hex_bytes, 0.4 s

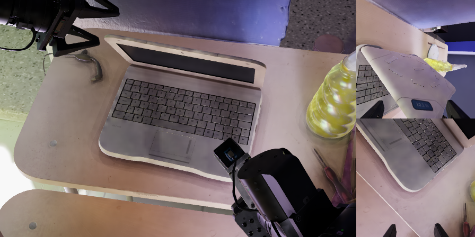R 113 631 333, -14 70 70, 77 -36 52, 45. L -126 519 568, 82 51 25, 53 -85 -3, 73. Camera 706, -1 80 59, 100 1 0

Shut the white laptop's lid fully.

8198008507A789657C8586306278778FF7A1A483D6
